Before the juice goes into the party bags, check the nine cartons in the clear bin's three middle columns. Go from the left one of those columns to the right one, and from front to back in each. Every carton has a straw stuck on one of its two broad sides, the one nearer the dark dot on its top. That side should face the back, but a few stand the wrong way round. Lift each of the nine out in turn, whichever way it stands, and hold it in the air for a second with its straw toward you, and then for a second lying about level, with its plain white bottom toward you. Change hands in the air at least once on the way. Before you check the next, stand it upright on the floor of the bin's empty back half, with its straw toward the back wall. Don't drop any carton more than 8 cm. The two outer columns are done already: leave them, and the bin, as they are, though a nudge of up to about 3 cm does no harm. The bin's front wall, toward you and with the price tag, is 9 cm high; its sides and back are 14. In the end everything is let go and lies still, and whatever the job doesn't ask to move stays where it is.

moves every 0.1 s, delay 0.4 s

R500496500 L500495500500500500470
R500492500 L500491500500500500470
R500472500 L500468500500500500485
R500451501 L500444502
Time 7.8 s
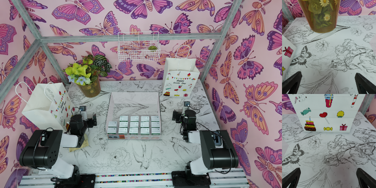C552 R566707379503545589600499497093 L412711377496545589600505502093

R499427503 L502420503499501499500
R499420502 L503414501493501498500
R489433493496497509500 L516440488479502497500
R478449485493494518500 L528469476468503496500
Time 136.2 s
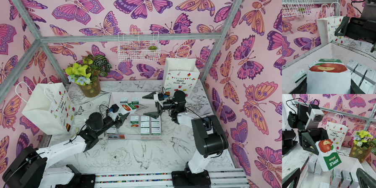C552 R502665363400497493493487599092 L480670359569513571568523430050

R502512499418504498500 L494489507535491546490
R502510498420504499500 L495489505524493532490
R502510497432503500500 L497488504515495517490
R501511497444503500500 L500487502510497508490
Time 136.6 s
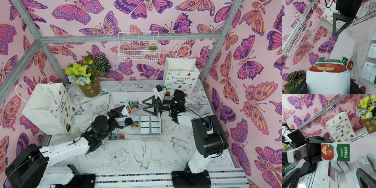C552 R502667363400497496495558581092 L480673361555515582531588463050

R501512496461502499500 L501489501507499503490
R501511496475501499500 L502490500505500500490
R502509495485501499500 L503490500504500498490
R501509495490501499500 L503490500503500497490
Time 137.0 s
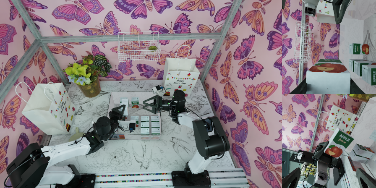C552 R502667364400497501497596527092 L477673363545515588500599484050

R501509495493501499500 L503491500503500497490
R501509494494500499500 L502493500502500498490
R501508495496500499500 L501495500
R501505497 L500497500
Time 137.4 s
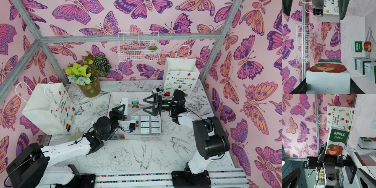C552 R502668364400497503497600505092 L477672363545514588497599486050

R500502498 L500499500
hold
hold
hold
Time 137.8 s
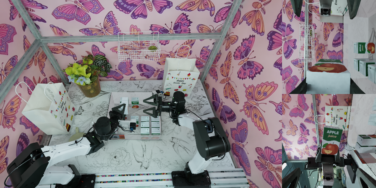C552 R503670363400498503498600500092 L478671363545511589498599489050

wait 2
L502501496500507500490
L504501493500513500490
L507501486501527500490
L507501479502537499490
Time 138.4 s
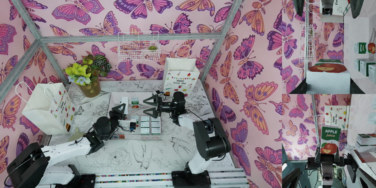C552 R503670363400499503499600499092 L478670363545511589499599489050

L510503469503547499490
L516505460503554499490
L521506454504559499490
L521508451504560499490
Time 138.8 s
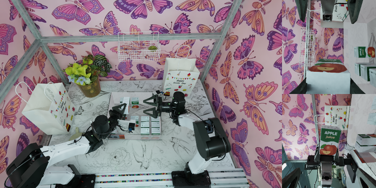C552 R503670363400499503499600500092 L479670363555510583498599489050

L519507454503555499490
L514500457504548497490
L508497465504535497490
L502500474502523499490
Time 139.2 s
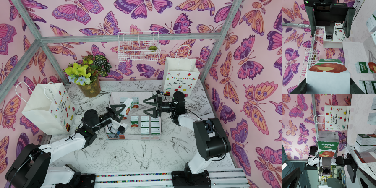C552 R503670363400499503499600500092 L481670357588506547497600492050

L498504482499514501490
L497506490497508501490
L497508495496504502490
L497510497495502502490
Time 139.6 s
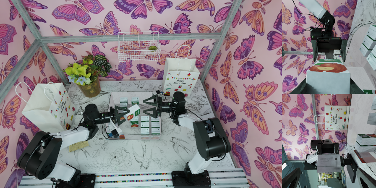C552 R503670363400499503499600500092 L486669349599501515499600499050

L497510499494501502490
L498510499494501502490
L499510499495500502490
L500509499495500502490
